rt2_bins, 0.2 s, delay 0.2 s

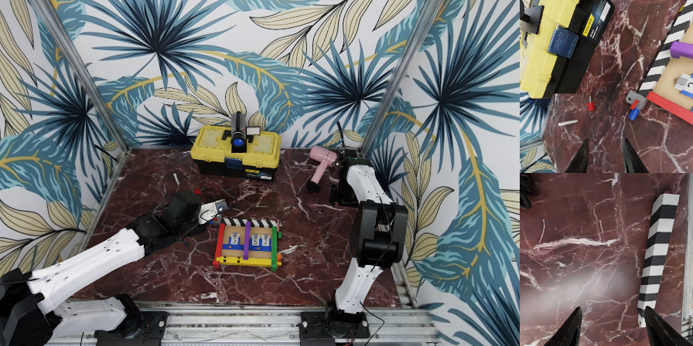R 366 -380 105, 5 -17 -98, -23 -96 16, 55. L 297 106 189, 71 -21 -68, -70 -37 -61, 30. Camera -109 -63 898, 62 -1 -79, 0 -100 2

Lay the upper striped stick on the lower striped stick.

0 132 111 127 134 134 124 98 128 128 128 128 128 128 173
